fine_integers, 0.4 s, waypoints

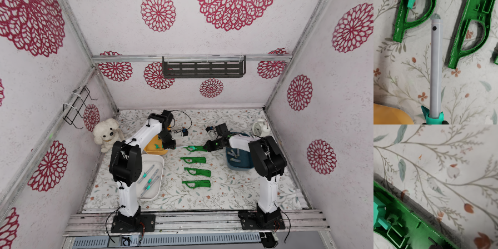R 404 -67 15, 25 60 -76, 42 -77 -47, 0. L 357 125 102, 0 -28 -96, -96 -26 8, 11. Camera -121 56 880, 64 -1 -77, -2 -100 0
40385,-6748,1541,-24633,-4536,-5020,0,35674,12529,10183,23121,-17603,2429,1069

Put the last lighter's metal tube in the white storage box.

40351,-6883,1252,-24757,-4495,-4923,0,28249,21730,11767,28071,-11232,3109,0
